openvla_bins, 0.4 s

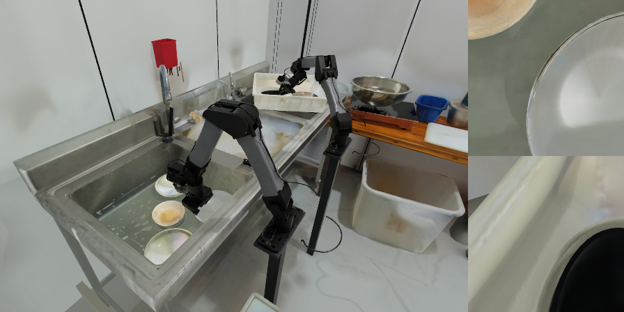R 280 -384 1575, -71 60 36, -39 -76 51, 5. L -137 202 996, -2 64 77, 58 -62 53, 56. Camera 707, 0 -84 -55

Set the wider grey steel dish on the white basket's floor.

127 137 134 134 133 131 1 128 147 140 128 128 128 155
